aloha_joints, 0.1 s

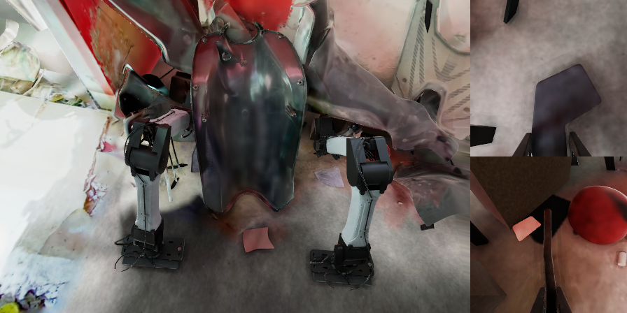R joints 8 122 68 -6 49 55, 459 -373 32, 43 -70 -57, -86 -50 -4, 11. L joints -10 120 82 -25 11 20, 477 189 39, 40 -27 -88, -55 -83 0, 36. Camera -198 40 990, 51 2 -86, 8 -100 2
[-0.180, 2.094, 1.432, -0.437, 0.194, 0.353, 0.38, 0.142, 2.122, 1.190, -0.110, 0.855, 0.962, 0.12]

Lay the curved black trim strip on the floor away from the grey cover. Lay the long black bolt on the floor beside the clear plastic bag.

[-0.176, 2.086, 1.427, -0.444, 0.205, 0.359, 0.21, 0.149, 2.106, 1.164, -0.094, 0.861, 0.951, 0.00]
